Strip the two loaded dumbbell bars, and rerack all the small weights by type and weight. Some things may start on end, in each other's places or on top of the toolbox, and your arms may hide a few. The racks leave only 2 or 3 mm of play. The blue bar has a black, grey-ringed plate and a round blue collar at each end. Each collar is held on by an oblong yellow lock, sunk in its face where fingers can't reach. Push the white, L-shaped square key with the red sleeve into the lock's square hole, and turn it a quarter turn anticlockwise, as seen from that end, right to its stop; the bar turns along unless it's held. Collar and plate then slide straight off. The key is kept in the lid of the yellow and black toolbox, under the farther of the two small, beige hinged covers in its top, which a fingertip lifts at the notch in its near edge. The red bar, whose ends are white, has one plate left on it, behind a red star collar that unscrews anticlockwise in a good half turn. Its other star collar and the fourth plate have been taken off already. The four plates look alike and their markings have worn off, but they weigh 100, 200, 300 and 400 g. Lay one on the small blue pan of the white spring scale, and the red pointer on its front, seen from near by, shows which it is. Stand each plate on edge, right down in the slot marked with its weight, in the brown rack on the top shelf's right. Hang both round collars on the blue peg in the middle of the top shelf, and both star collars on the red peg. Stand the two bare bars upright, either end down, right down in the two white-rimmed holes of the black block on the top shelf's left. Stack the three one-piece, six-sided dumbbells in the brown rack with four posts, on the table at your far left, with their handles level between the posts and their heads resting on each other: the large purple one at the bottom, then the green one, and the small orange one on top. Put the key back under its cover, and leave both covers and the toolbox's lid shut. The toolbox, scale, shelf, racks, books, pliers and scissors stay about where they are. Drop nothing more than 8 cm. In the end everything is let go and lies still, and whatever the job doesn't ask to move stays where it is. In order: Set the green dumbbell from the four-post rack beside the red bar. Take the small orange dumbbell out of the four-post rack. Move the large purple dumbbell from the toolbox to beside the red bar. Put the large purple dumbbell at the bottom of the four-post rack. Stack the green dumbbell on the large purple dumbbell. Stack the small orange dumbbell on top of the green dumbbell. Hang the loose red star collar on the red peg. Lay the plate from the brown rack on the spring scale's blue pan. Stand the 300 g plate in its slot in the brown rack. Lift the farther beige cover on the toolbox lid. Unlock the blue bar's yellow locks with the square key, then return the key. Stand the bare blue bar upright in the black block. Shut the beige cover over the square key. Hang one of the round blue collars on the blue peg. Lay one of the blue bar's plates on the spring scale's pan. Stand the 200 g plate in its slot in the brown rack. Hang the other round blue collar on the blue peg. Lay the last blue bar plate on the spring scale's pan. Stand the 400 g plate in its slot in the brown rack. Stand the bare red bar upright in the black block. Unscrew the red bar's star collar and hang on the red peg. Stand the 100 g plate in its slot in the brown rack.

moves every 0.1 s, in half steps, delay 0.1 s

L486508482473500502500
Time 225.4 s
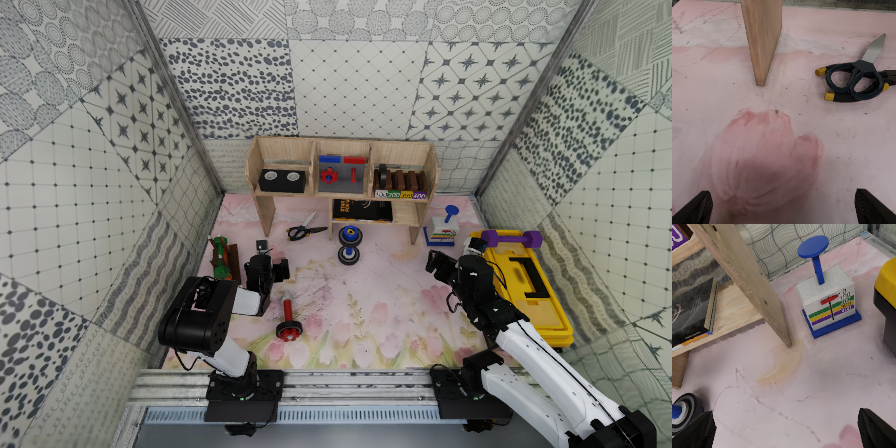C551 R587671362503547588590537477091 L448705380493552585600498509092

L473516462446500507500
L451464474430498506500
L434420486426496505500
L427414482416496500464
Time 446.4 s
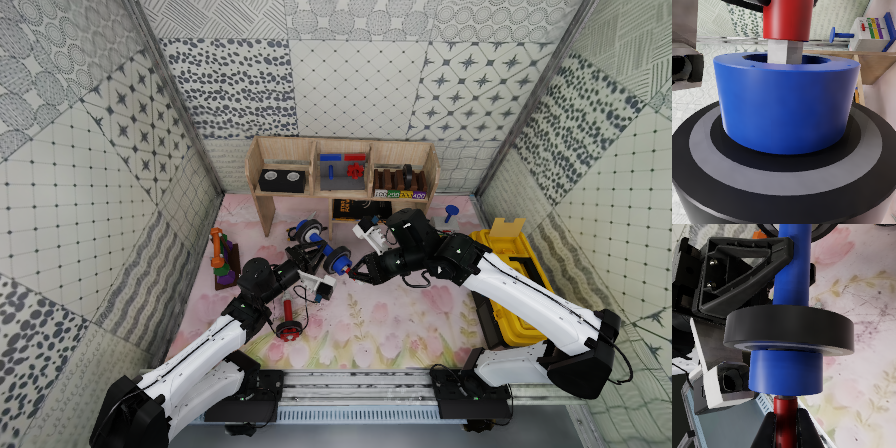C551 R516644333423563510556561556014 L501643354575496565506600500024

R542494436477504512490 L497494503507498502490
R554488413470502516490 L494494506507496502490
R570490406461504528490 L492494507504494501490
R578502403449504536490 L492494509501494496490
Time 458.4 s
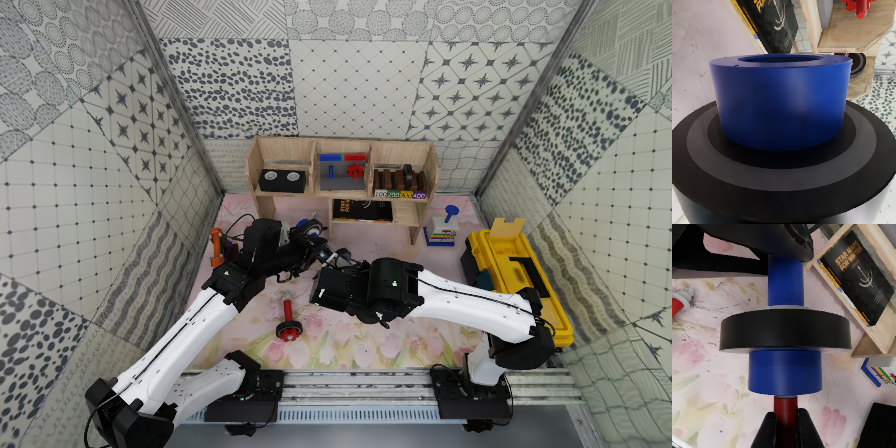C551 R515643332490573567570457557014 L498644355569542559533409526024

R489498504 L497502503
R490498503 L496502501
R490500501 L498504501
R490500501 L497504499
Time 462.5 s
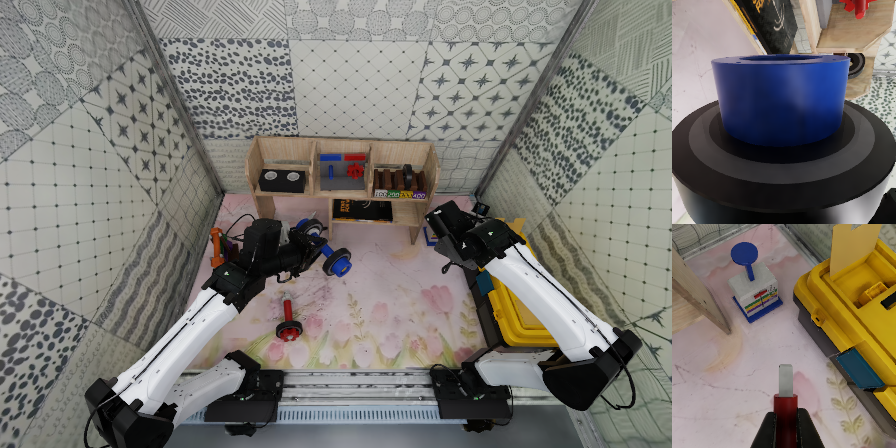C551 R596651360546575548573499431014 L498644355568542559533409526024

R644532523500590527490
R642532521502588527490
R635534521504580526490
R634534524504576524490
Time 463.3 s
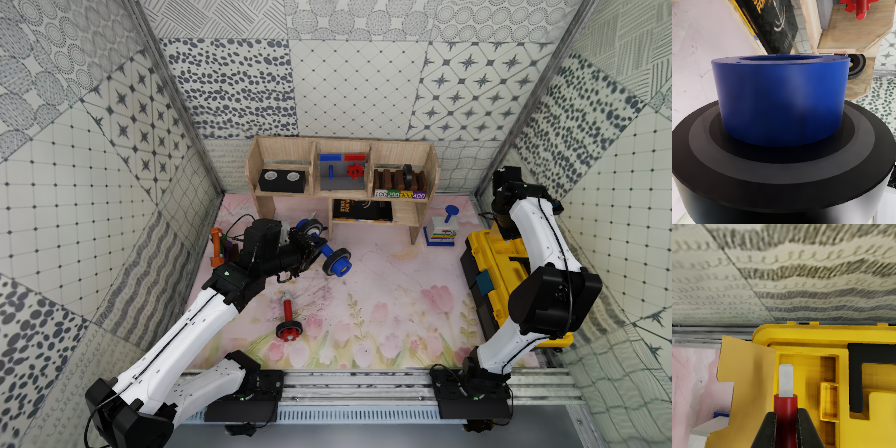C551 R641659378562577516504517402014 L498644355568542559533409526024

R491566473486506515490
R486564469484504516490
R485550467484504516490
R486538464483502514490
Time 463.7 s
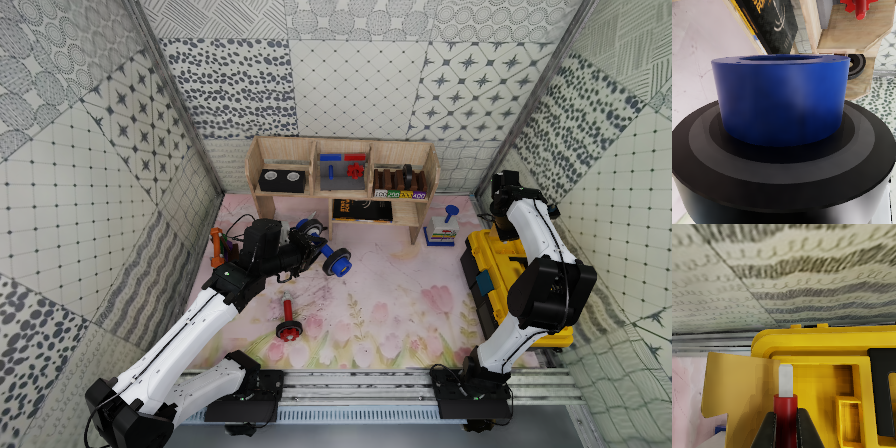C551 R643665381562577516500519402014 L498644355568542559533409526024

R485532461483502514490
R484532457482502514490
R483530455480502515490
R483530455480502515490
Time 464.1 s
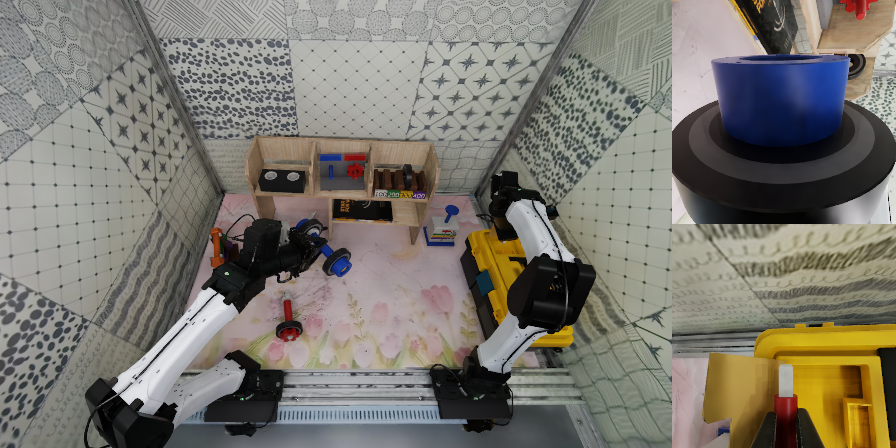C551 R643666382562577517500521402014 L498644355568542559533409526024

R485526454479502513490
R489520459482502510490
R493512466485502507490
R496506476490500503490
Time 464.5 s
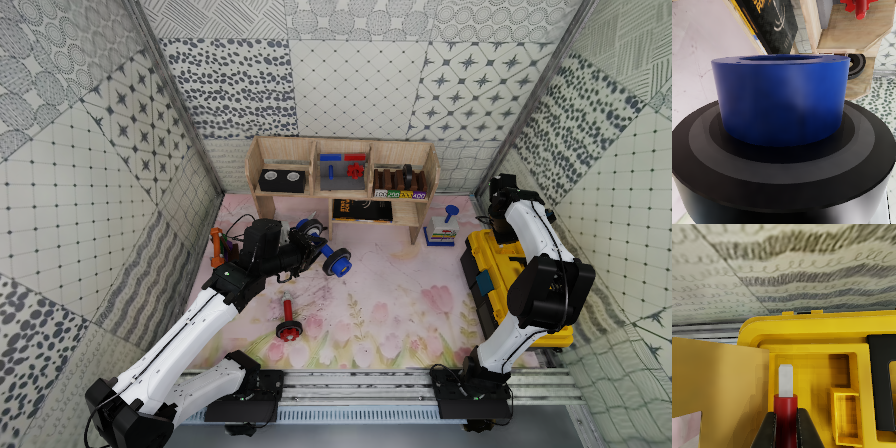C551 R641669378557581512499516401014 L498644355569542559533409526024

R497502484494500502490
R499498492
R501492497
R502492499
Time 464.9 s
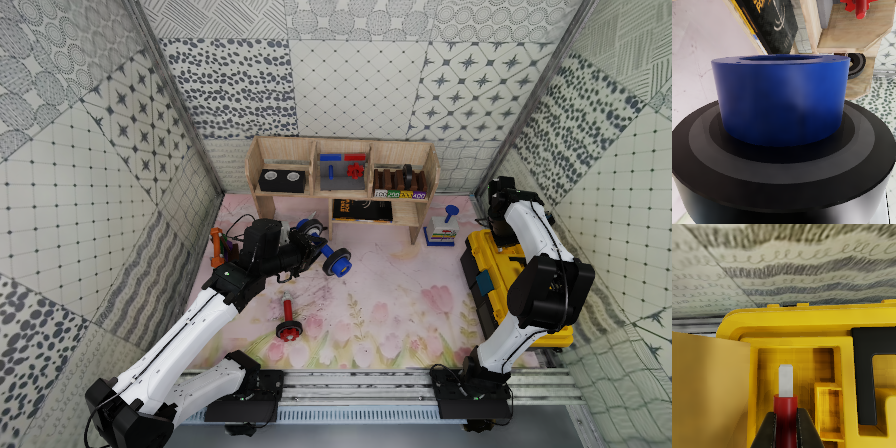C551 R640670376556582509499512401014 L498644355569542559533409526024

R503490501
R503492501
R503492501
R503492501
R503492501
R501496502
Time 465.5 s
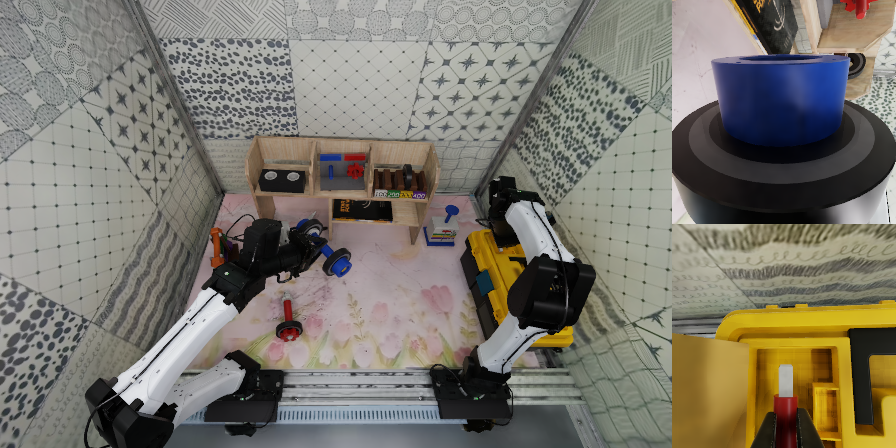C551 R640669376556582510499512401014 L498644355569542559533409526024

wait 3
R501502502
R501506504
R500514506
R501522508
R500530506
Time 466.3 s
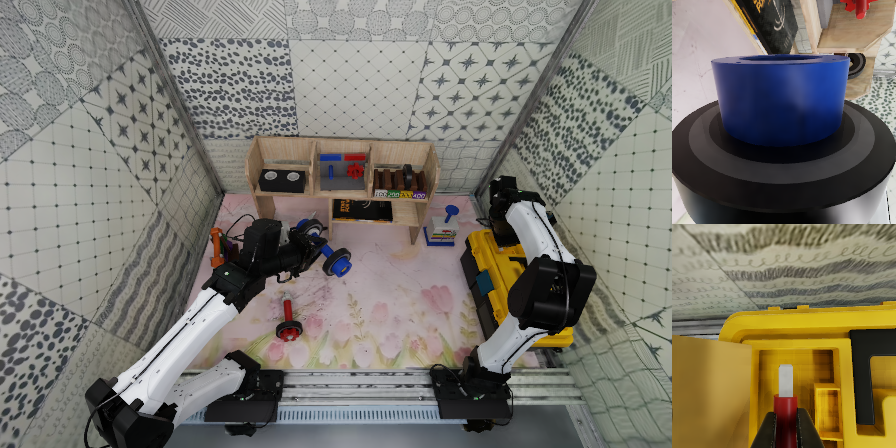C551 R640669376557582510499513401014 L498644355569542559533409526024

R500530506
R500528506497498499490
R500526506
R500528506
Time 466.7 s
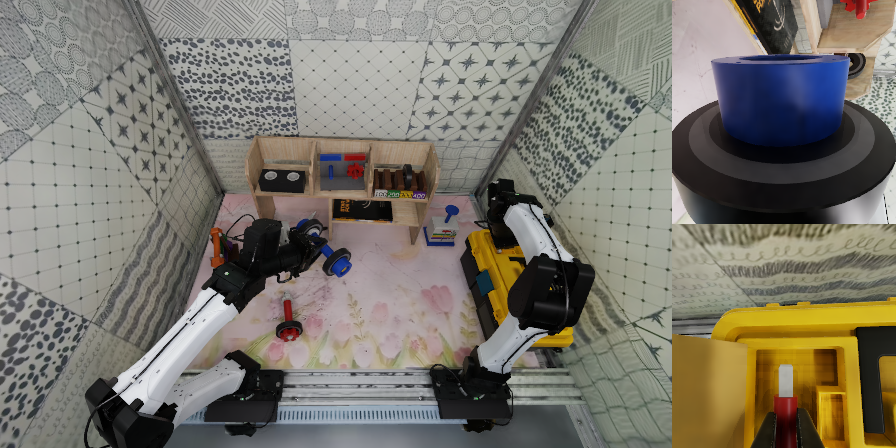C551 R640672377557582510499514401014 L498644355569542559533409526024

R502526506
R502524506
R502522506
R501518504
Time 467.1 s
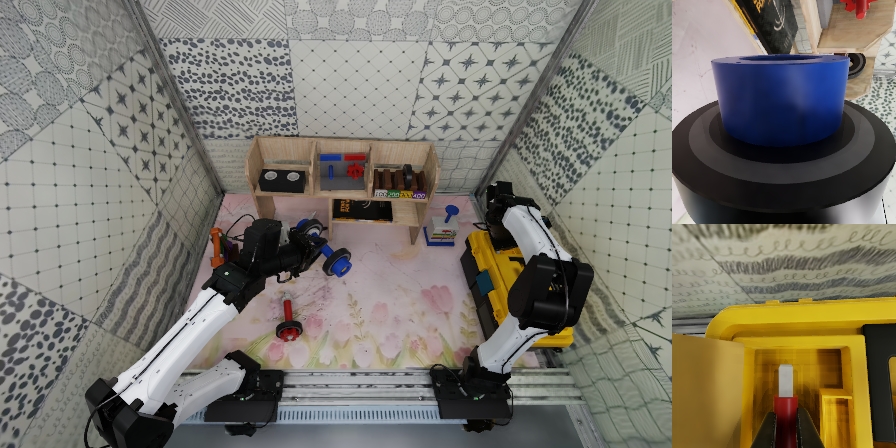C551 R640674377557582511499514401014 L498644355569542559533409526024

R501518502
R501518502
R500518500494500500490
R500516500494500500490
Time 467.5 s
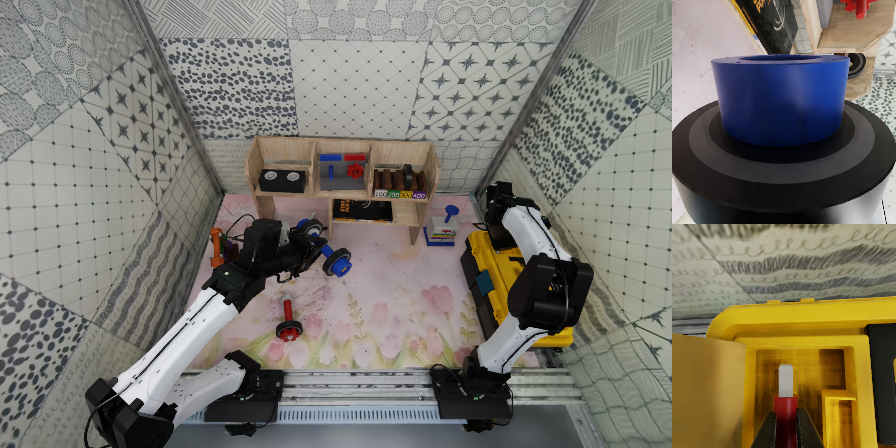C551 R640675377557581511499515401014 L498644355569542559533409526024

R500516500
R500514500
R500512500
R500506500
hold
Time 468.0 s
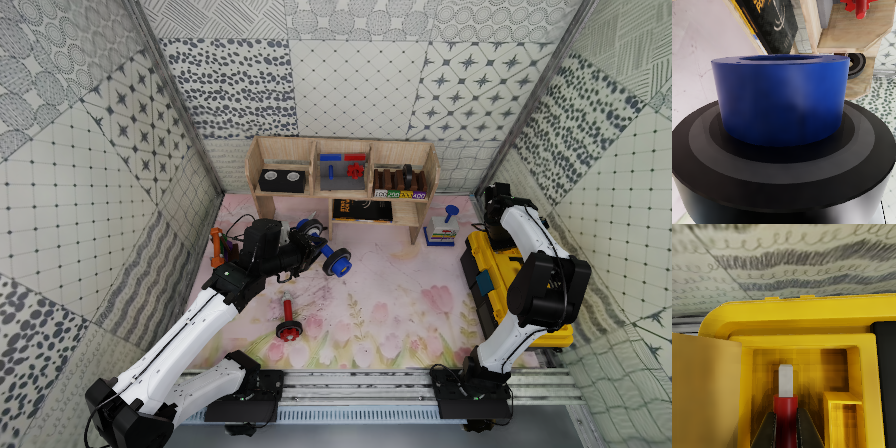C551 R641677377557582510499513401014 L498644355569542559533409526024

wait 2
R499500496497500499514
R498500492496500501510
R500470487500500500507
R502440480502502499500
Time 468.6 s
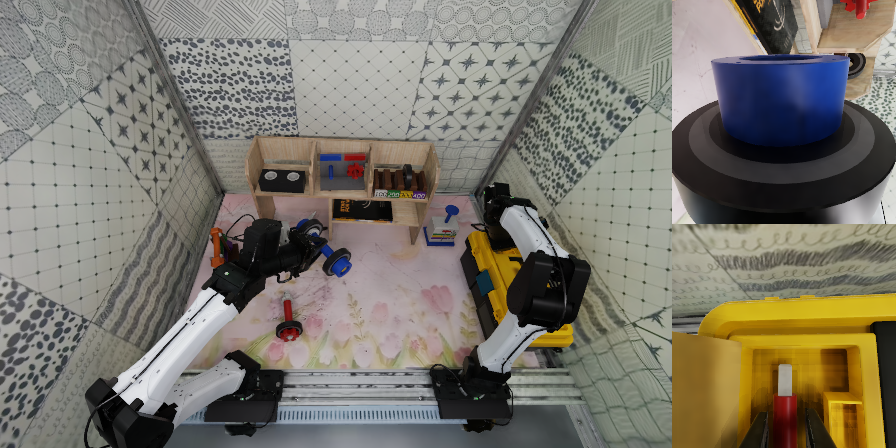C551 R640677377557582509499512401024 L498644355569542559533409526024

R503412476
R501390472506502500500
R501382483518502498477
R499382492527502500477
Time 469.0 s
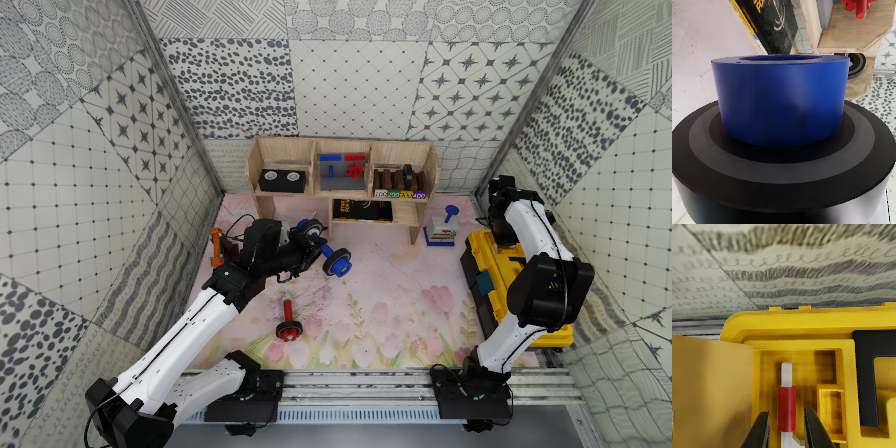C551 R640665377557581511499514401007 L498644355569542559533409526024

R493386511542500499493
R488388527552500500500
R482418542545500502500
R481438557539502502500
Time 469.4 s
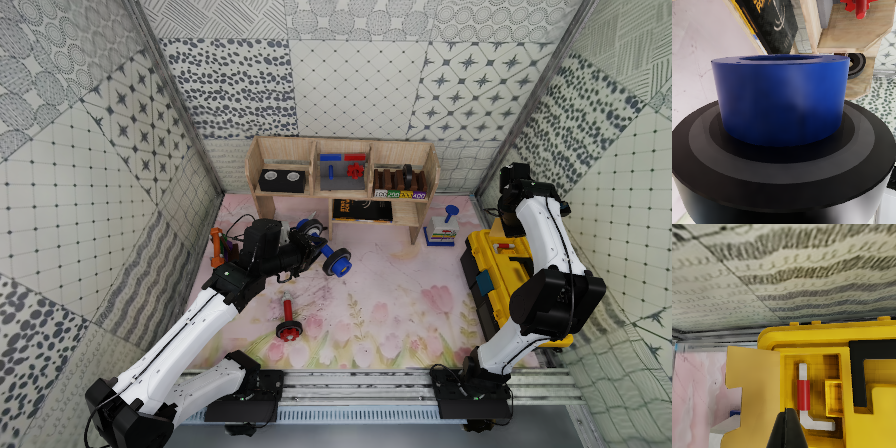C551 R640654378559578521499527404000 L498644355569542559533409526024

R475466578524500503500
R473492591512500505500
R480524576497500503500
R485542545490500503500
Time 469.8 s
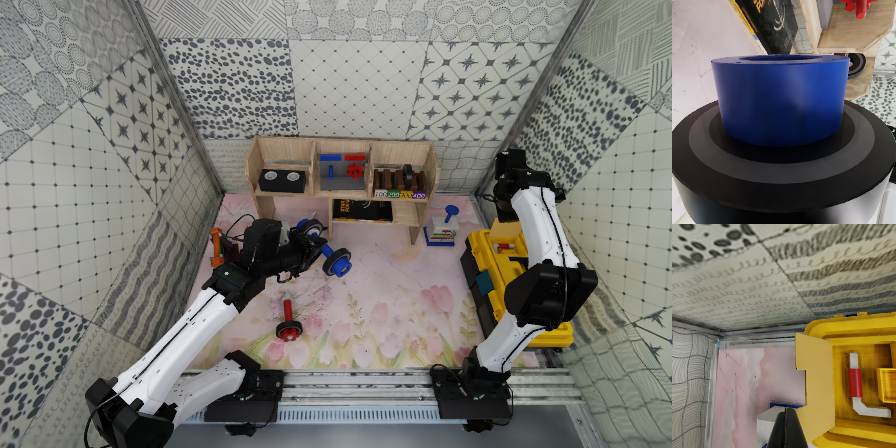C551 R636650391559575530500537407000 L498644355569542559533409526024

R490544503488502502500
R494536481490502501500
R499520452496502499500
R505498431504502501500
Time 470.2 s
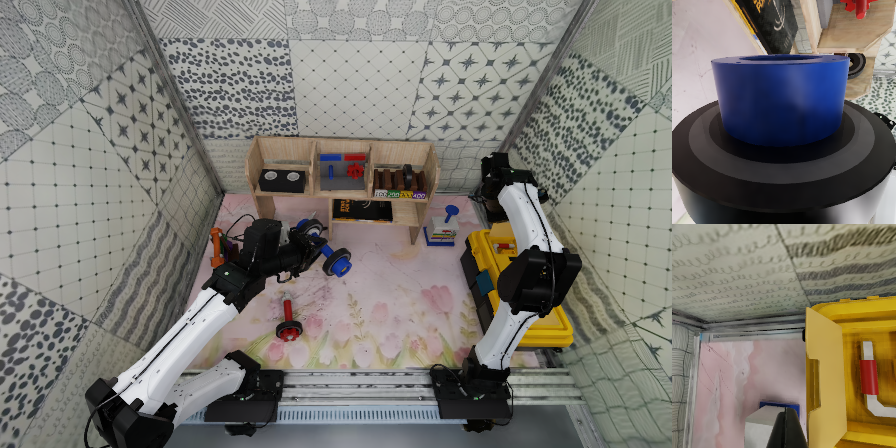C551 R635660392558578523500528404000 L498644355569542559533409526024

R506482422508502499500
R506472429513502500500
R507494445506502500500
R507520456498502501500
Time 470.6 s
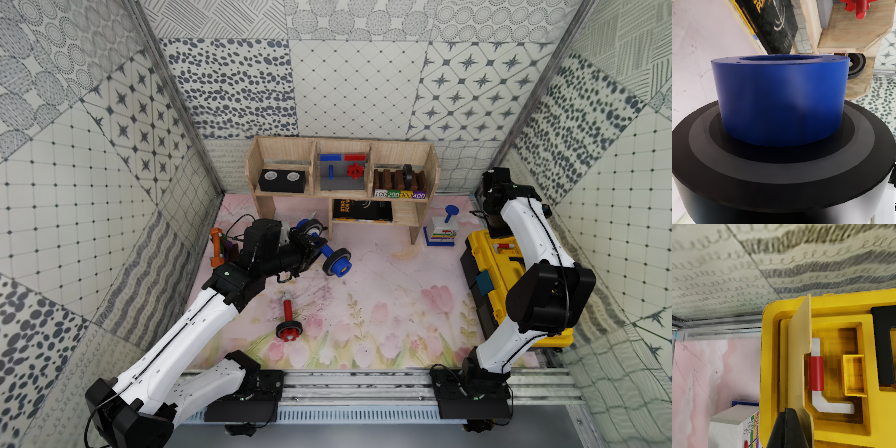C551 R634662380558579520499526403000 L498644355569542559533409526024

R504542473492500501500
R503548482488500502500
R505534490492500501500
R505526496494500500500
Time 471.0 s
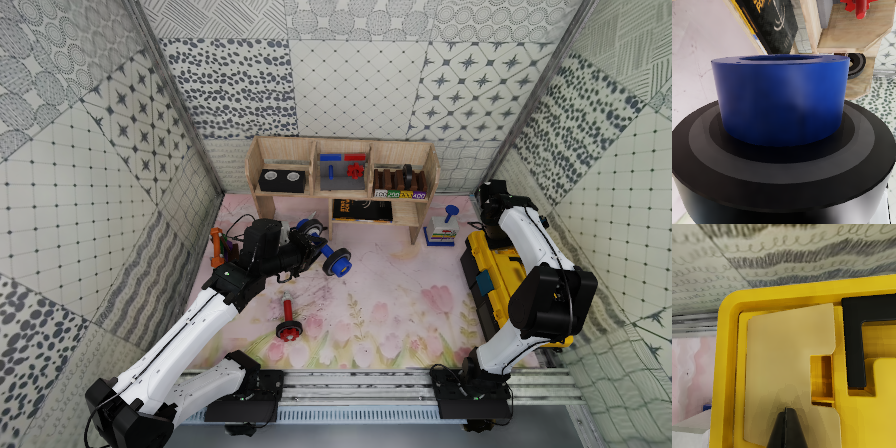C551 R634669375558581515498519402000 L498644355569542559533409526024

R506522498494500500500
R504518499
R504512499
R503510497
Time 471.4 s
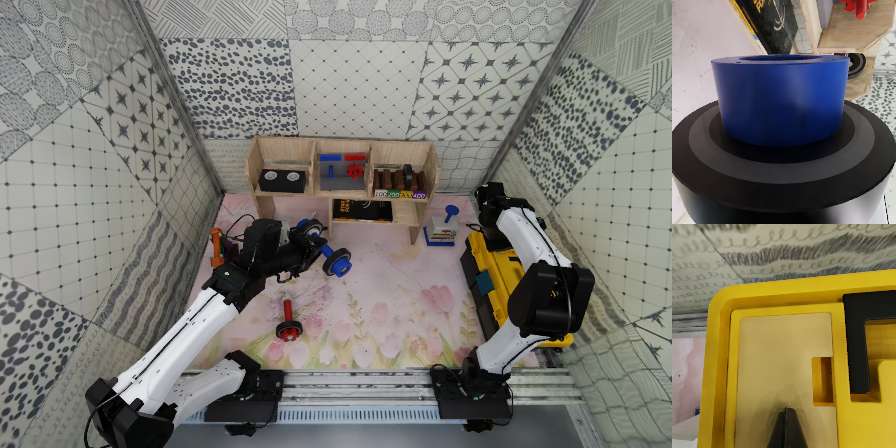C551 R635672375558580513498518402000 L498644355569542559533409526024

R503510497
R503510495
R503510495
R501510496
R501510496
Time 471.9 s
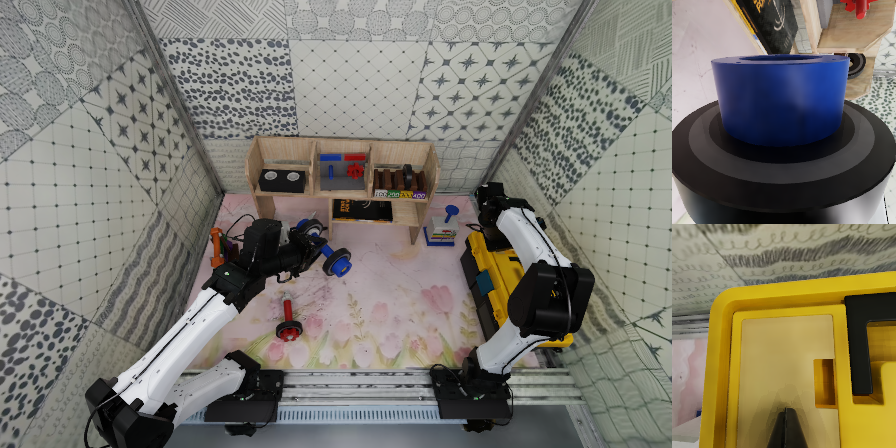C551 R635672375559580514498518402000 L498644355569542559533409526024

R499510496
R489488491493498504500 L515512501507516496490
R476466485490500503500 L531522505515534493490
R456424487499490498500 L544558511522554489490
R442384496512480492500 L554582516525570488490
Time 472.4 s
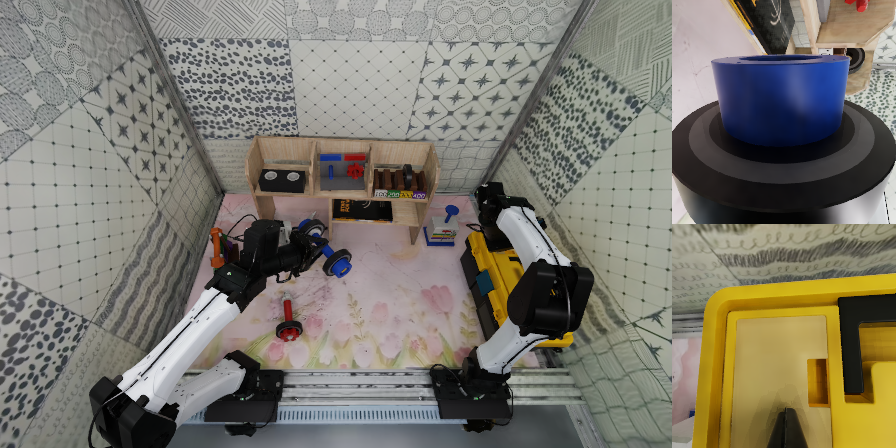C551 R634671374558580511499514401000 L499647356573539556532408522024

R418386493520456479540 L545624523511564490490
R408392484525438467540 L535646524498556492490
R395414469526422458540 L530600515503546491490
R390430471529416455533 L530550507510542486490
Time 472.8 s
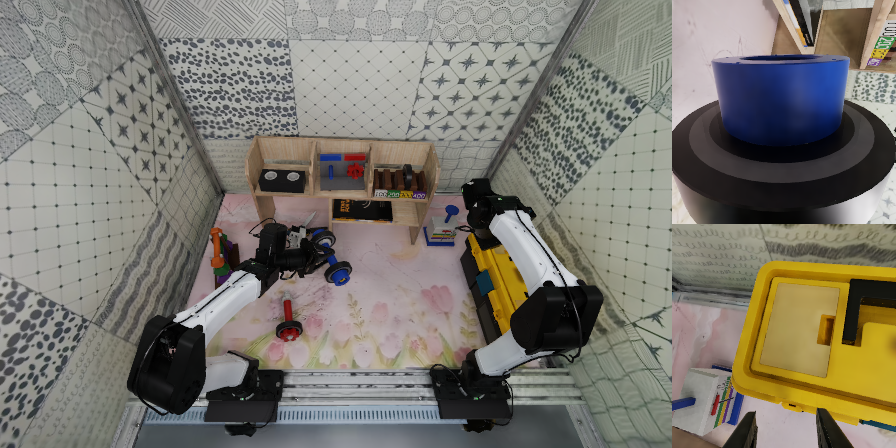C551 R617659371559574533531517407046 L503675364585540534536409520024

R381448471535410453525 L527494493518534484490
R372456470540408453509 L524470484518530484490
R365460466547410455500 L518470479511522488490
R361460467550414461500 L512482479504518492490
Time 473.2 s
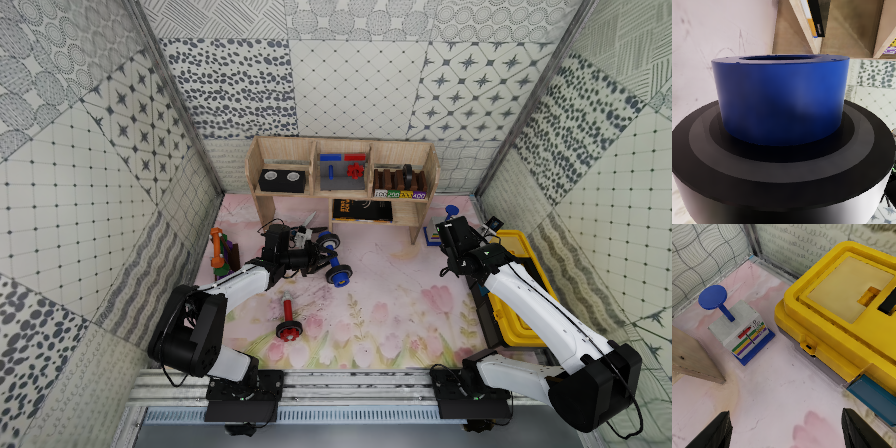C551 R594661361544557569579513439071 L506676366589533530532406509024

R362458465555422468500 L510492480499516496490
R362456463559428475500 L508494479497514497490
R361456459560436483500 L506496481495512497490
R358456458558444492500 L504498486493508498490
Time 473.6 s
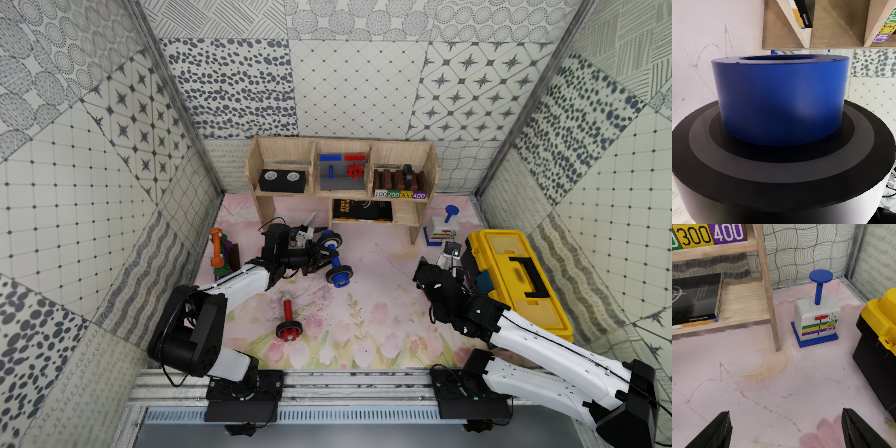C551 R573664353516538591598503481071 L507674365591531527531405506024

R361458455554454497500 L501500491494504500490
R364460450551462500500 L501502496
R368464448546472504500
R371464445541480510500
